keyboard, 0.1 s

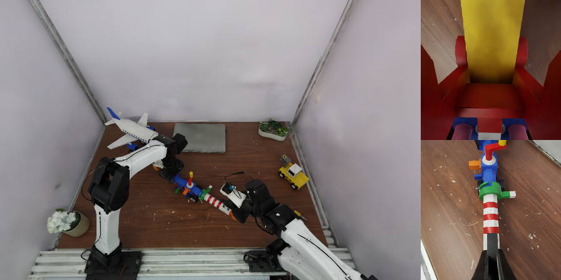R 78 768 301, -61 69 39, 54 0 84, 11. L -167 835 453, -1 100 0, 53 1 85, 52. Camera 896, 0 78 63, 100 -1 0

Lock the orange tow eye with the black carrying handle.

R> f2 x11 L> x14
